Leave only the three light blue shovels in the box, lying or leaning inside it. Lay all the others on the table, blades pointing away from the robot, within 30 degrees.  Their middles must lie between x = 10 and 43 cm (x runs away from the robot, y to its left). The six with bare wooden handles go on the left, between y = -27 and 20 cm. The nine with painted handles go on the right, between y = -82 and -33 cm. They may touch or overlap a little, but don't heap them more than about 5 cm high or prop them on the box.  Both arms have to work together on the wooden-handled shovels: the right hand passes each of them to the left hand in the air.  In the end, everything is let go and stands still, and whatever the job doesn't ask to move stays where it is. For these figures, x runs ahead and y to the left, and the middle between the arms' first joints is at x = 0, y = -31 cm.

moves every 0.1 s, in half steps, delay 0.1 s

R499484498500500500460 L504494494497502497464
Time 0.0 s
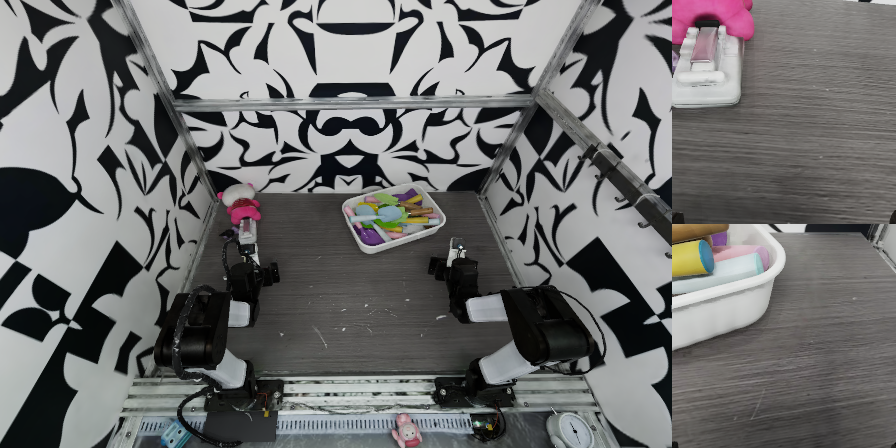C551 R594705380519541589598491483096 L436708376498543590600494506096

R498466495500500500460 L508488488494504496464
R495430494498496496463 L517474475487508490482
R490400498495494494482 L525462467483512486500
R484394509483484481491 L533462461476516480500
R478410514470474472500 L537468460468518477500
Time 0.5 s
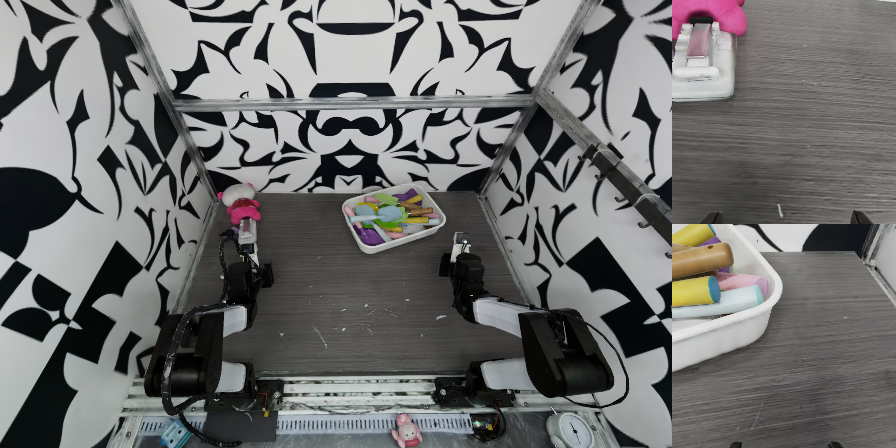C551 R594692379519539590598489484039 L438703372502546589600491503060

R472454530453464459500 L541476453459522472500
R464488542441454452500 L541480445454522470500
R461516555440448448500 L545480438449524468500
R461532559441442447500 L549480432443526466500
R460538557445438450500 L555476427441526465500
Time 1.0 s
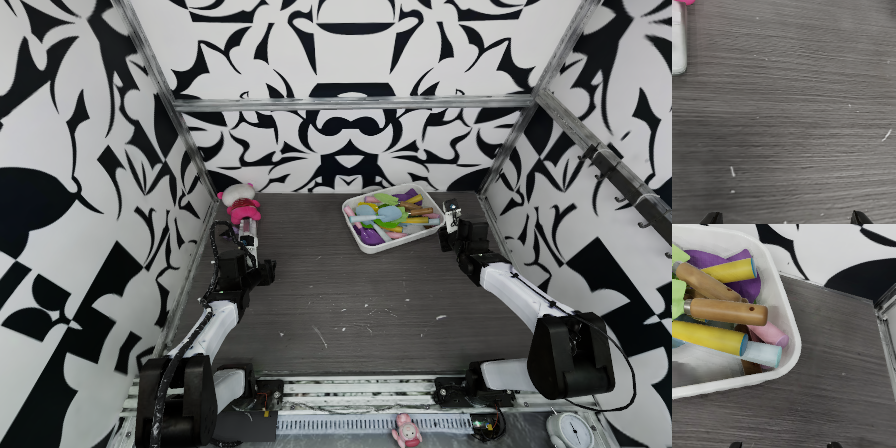C551 R588678392510553584593465511039 L444695366520561576597476493060

R459532560450434452500 L559472421438528464500
R456522563456430456500 L567474413431530463500
R456516563460428459500 L571474409426530461500
R455518562461430462500 L577474402422532463500
R454520560463430466500 L584470395422532463500
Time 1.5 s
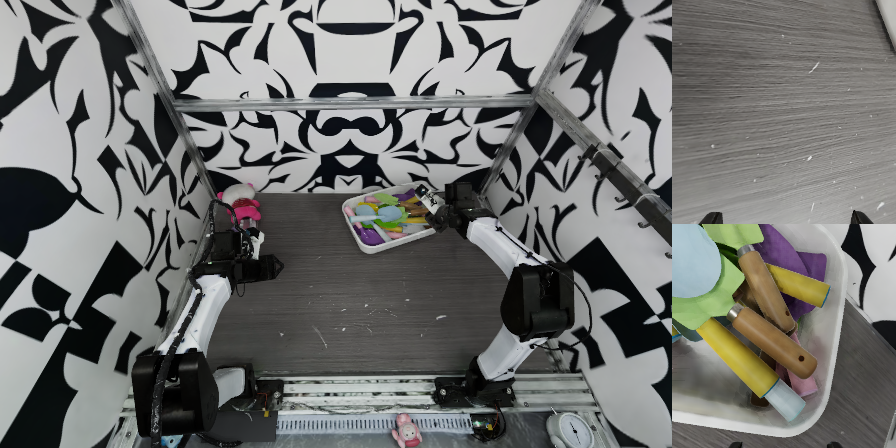C551 R579680409497572570567450554039 L454688357543577547589455492060

R458524547466440473500 L590470392426530467500
R460526533471450478500 L591468394432528469500
R471526513474466485500 L575472412446520476500
R473524503481478491500 L557474431457512482500
R479520492485486496500 L534478454473504488500
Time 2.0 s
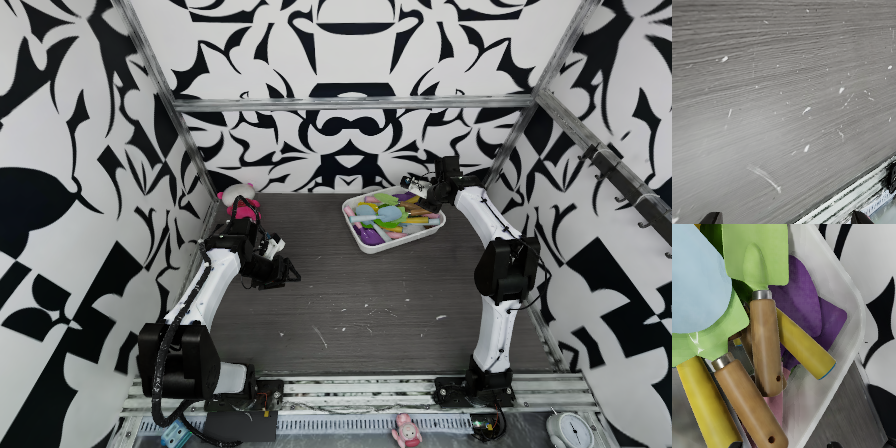C551 R574681423490580558541450576039 L468684344560580508580440496060

R485518487488492499500 L519480470481500491500
R489514490491494500500 L510482483488500492500
R490510493492496501500 L508482488490500493500
R491508495494496501500 L509482490492500492500
R489508496495496502500 L509484490493500494500
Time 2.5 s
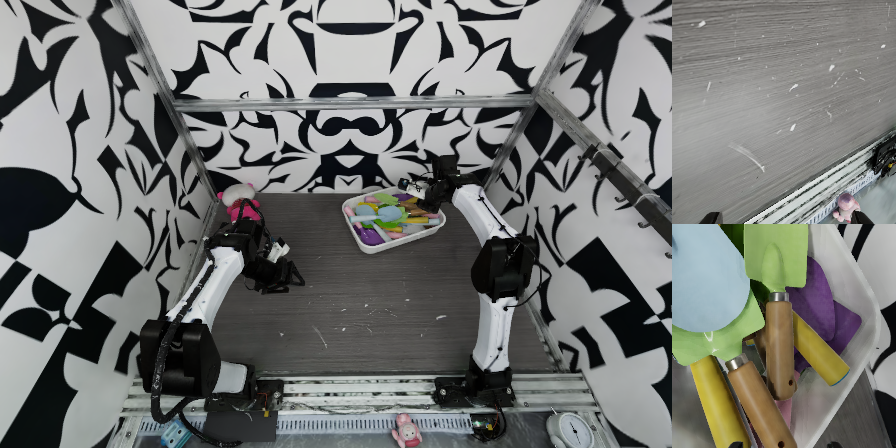C551 R573682422490583555537452579039 L471684340561579501579439500060

R489510496495496502500 L507484490493500494500
R489510496495496502500 L507484490493500494500
R492510497495498502500 L507484490493500494500
R492510497495498502500 L507484490495500494500
R492510497 L507484490495500494500
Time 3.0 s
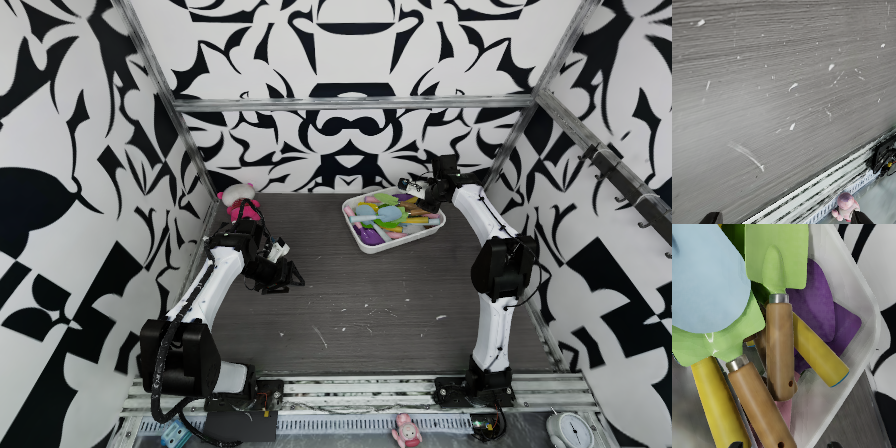C551 R572682422489583555537452580039 L471683340562579501579438500060

R492510497 L507486490496500495500
R492510497 L506488493496500495500
R492510497 L504488494
R492510497 L504488494
R494506496 L504488494
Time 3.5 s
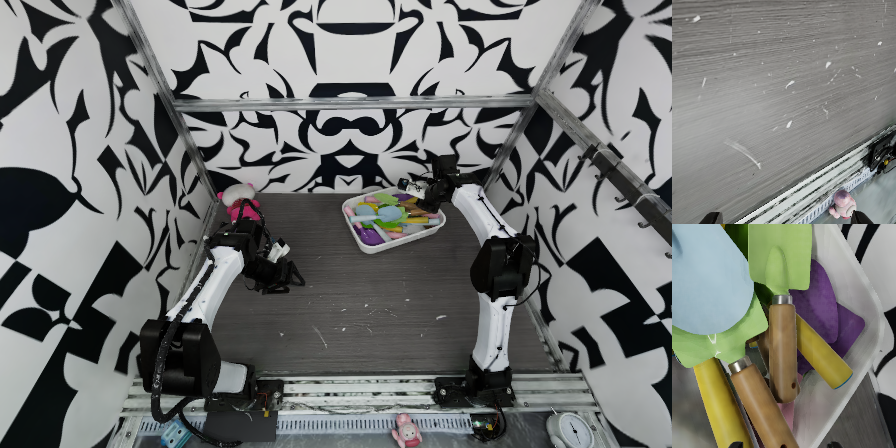C551 R572683422489583554537453580039 L471683340562578500578438500060

R495502498 L506488493
L506488493
L505490496
L503492497
L503492497
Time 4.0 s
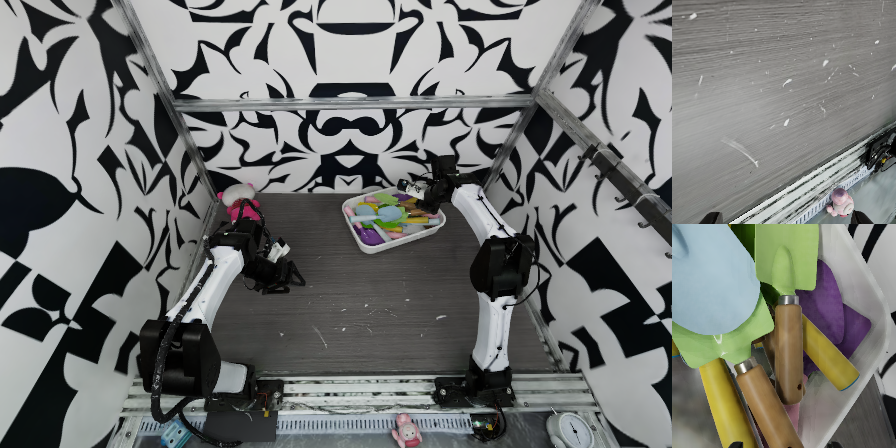C551 R572684421488584553537454581039 L471682339563578500578437501060

L503492497
L503494497
L501494497
hold
hold
hold
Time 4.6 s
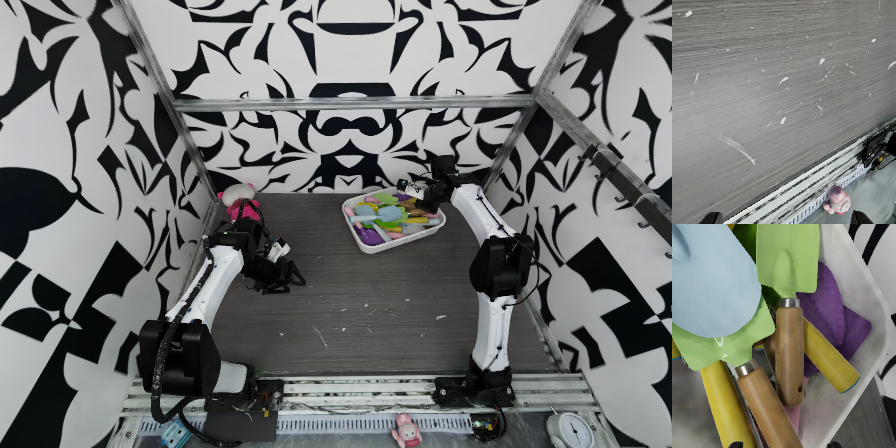C551 R571684421488584553536454581039 L472682339563577499577437501060

hold
R491510510498502495500
R482522519496504491500
R477542532492506482500
R480562533487510475500
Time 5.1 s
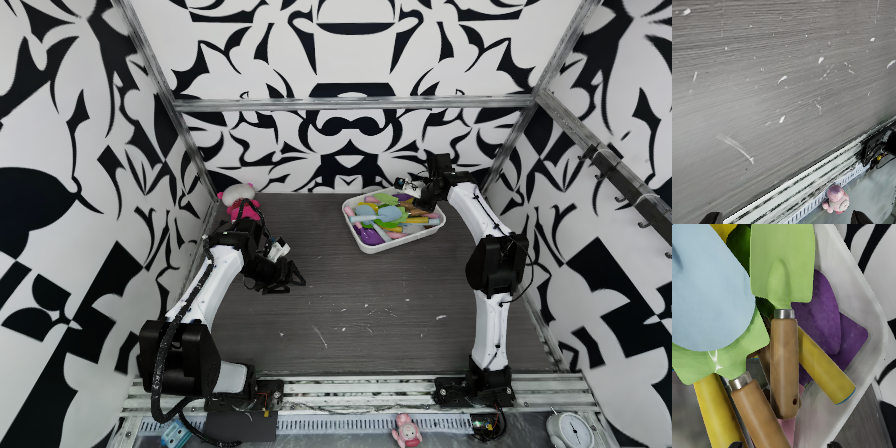C551 R569685424489584553536454581039 L472681339564577499577436501060

R498574534487512475500
R515576524488512477500
R529566516489510481500
R529548516493508485500
R525534517498506490500
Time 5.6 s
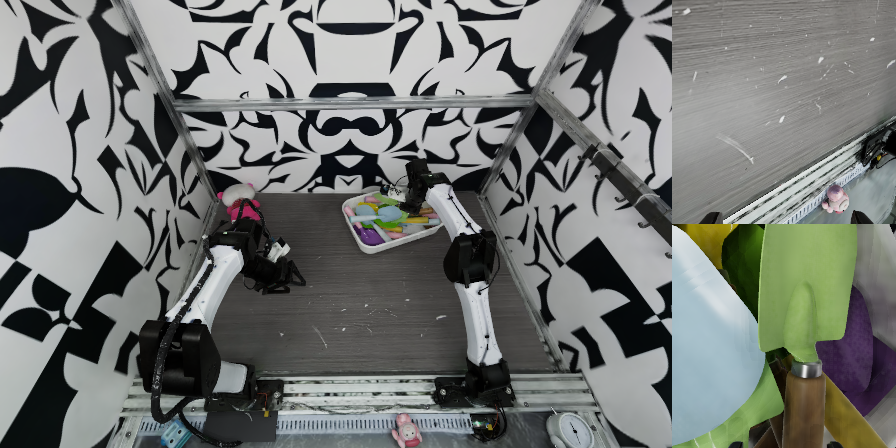C551 R564699431499588547533456583039 L472681339564577499577436501060

R522526514501504493500
R521524513499504494500
R521524513499504494500
R522528514499504494500
R524532509498504495500
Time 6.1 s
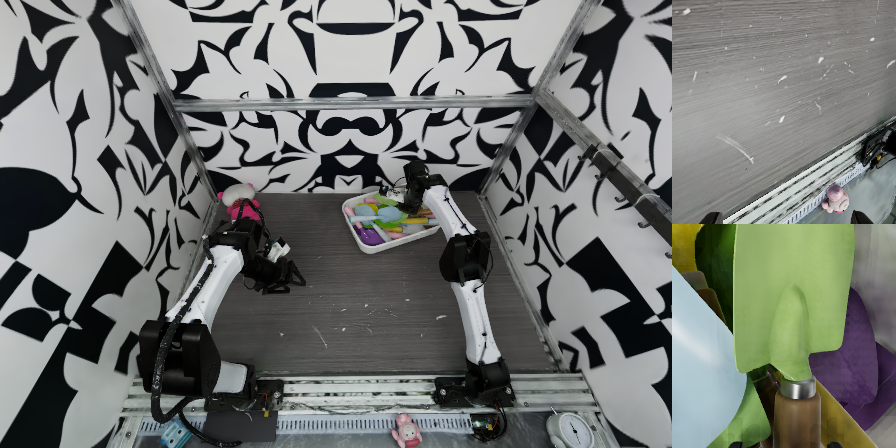C551 R565702434501588548533455583039 L472681339564577499577436501060

R524532509498504495500
R522530510499504494500
R522528510499504494500
R520526506498502495500
R519526504
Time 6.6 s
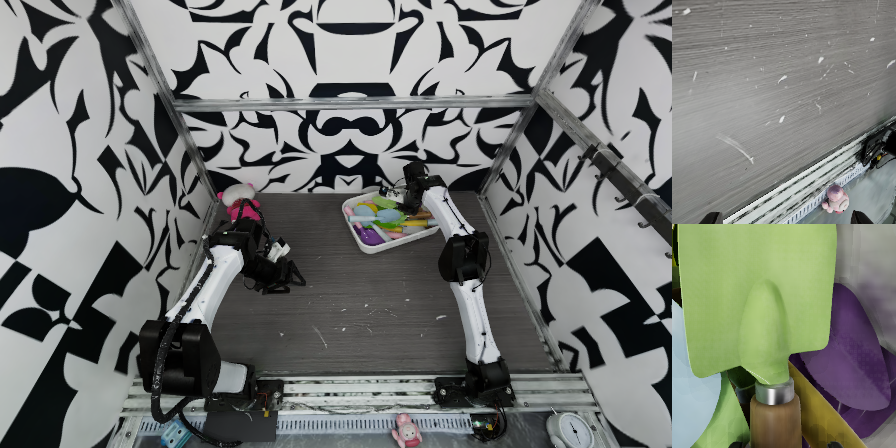C551 R565704435502588548533454582039 L472681339564577499577436501060

R521526504498502495500
R520526500496502495500
R520526500496502495500
R520526500496502495500
R520526500496502495500
R520526500496502495500
R520526500496502495500
R517524499496502495500
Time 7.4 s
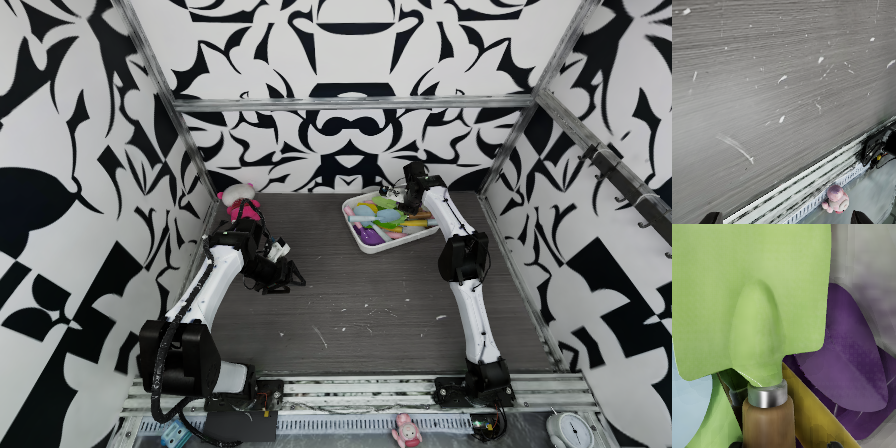C551 R566704436502587549534454582039 L472681339564577499577436501060

R514522498496502495500
R509518496
R508514494
R508512494
R508512492
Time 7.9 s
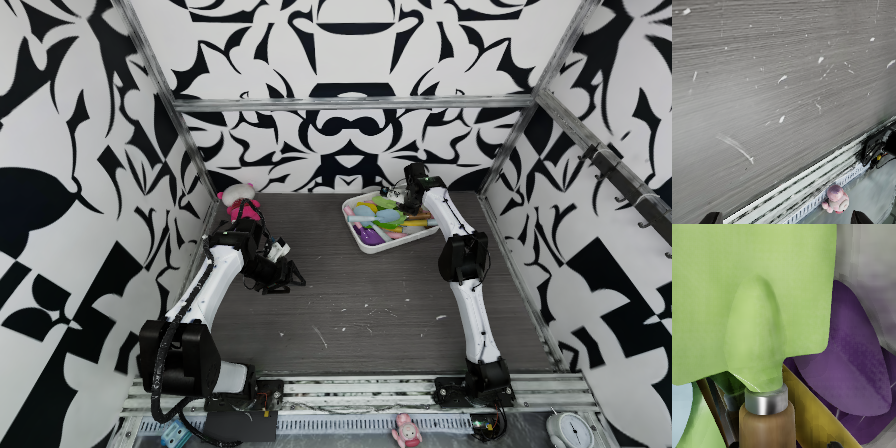C551 R566705436502587549534453582039 L472681339564577499577436501060

R509512491494500496500
R509512491494500496500
R509510491
R509510491
R508510492
R509510491
R509510490
R509510490
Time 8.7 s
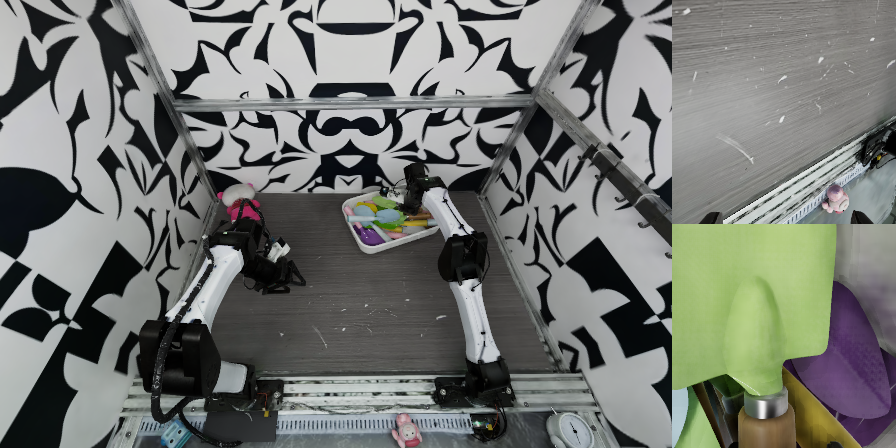C551 R566706437502587549534453582039 L472681339564577499577436501060

R509510490495500498500
R509510490495500498461
R509510490494500496461
R508502492497502497478
R509502491497502497477
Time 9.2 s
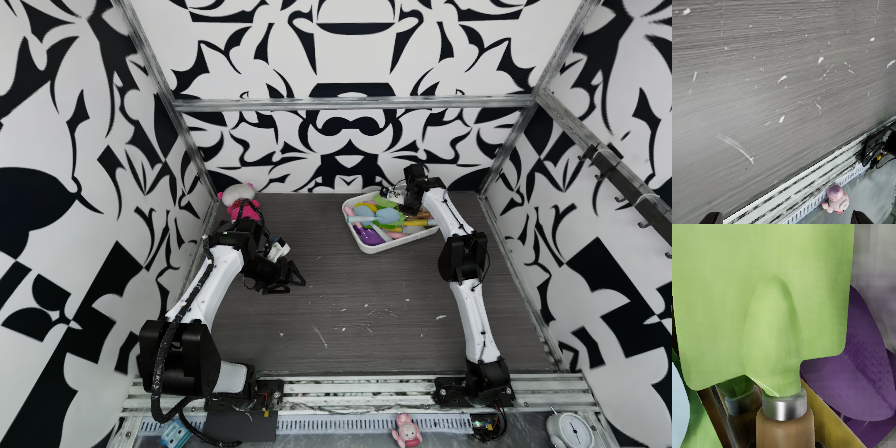C551 R566707436502587548533454582023 L472681339564577499577436501060

R507502490497502497477
R508496492
R508490494499502498490
R507462501509502500490
R506434508518502501490
R504398500521502502490
R504362494522502501490
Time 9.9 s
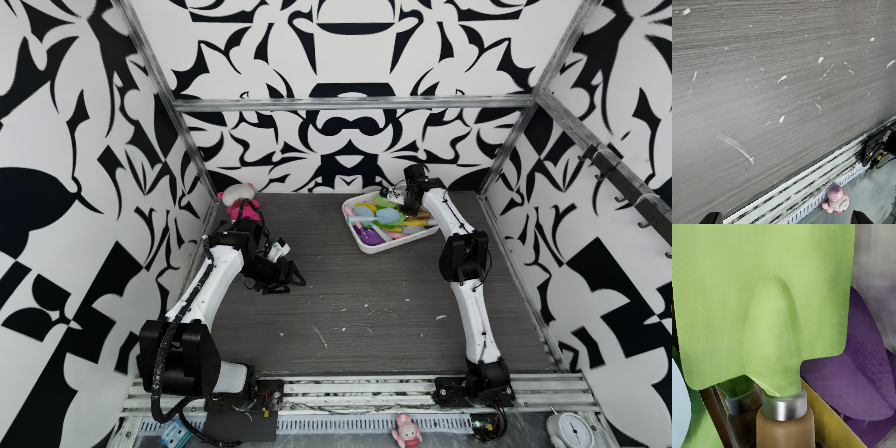C551 R566707436502587549533453582023 L472681339564577499577436501060

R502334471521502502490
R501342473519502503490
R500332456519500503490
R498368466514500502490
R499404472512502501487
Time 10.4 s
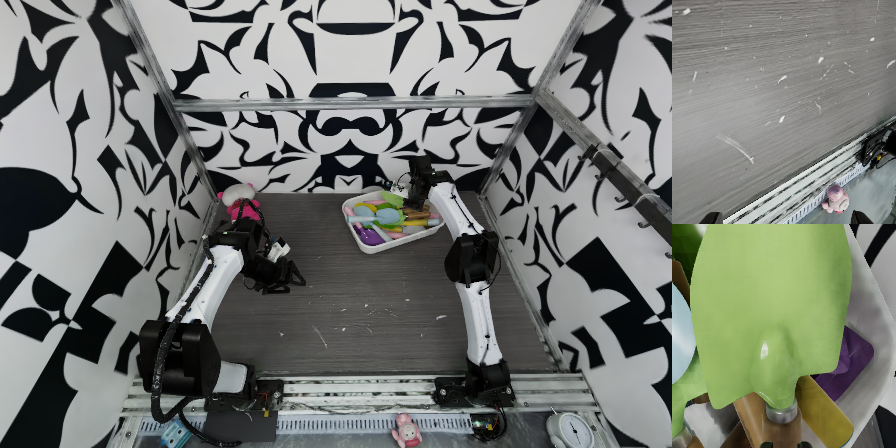C551 R568690432502585553534449579000 L472681339564577499577436501060

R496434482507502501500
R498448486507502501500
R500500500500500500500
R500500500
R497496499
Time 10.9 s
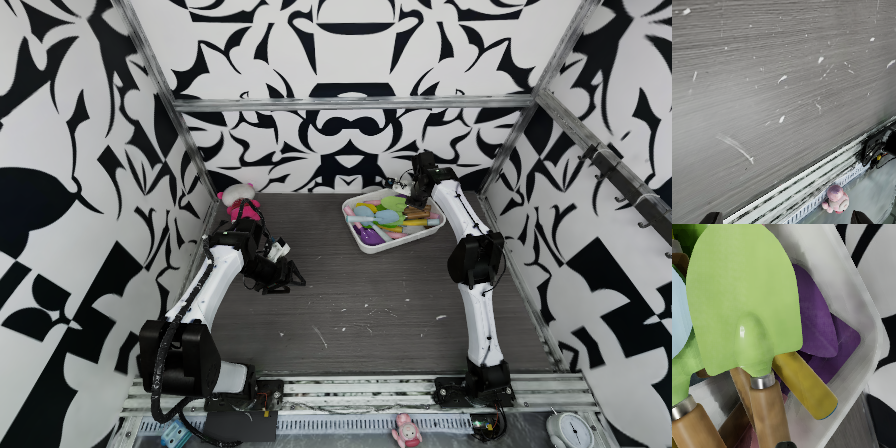C551 R568689431502585553534450580000 L472681339564577499577436501060

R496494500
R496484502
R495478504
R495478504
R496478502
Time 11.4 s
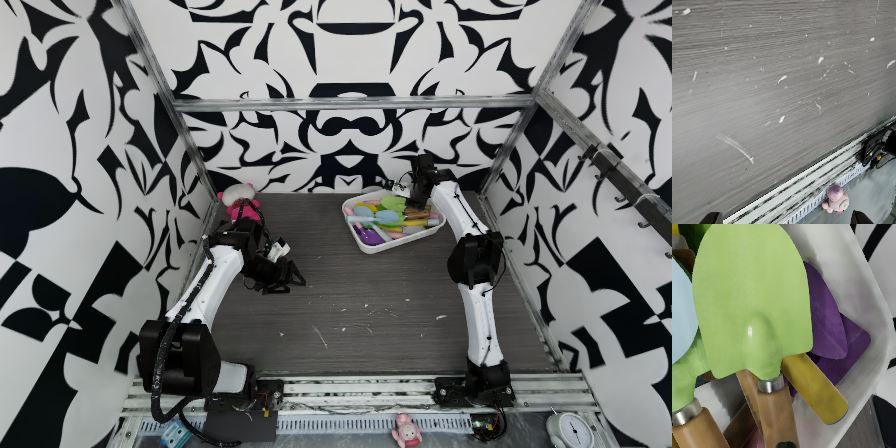C551 R568691431503586551533451580000 L472681339564577499577436501060

R496478502
R500468496501496497536
R504456489500492496536
R513446475496484491522
R522442457492480488500
R521452458491482491500
R514452463496486495500
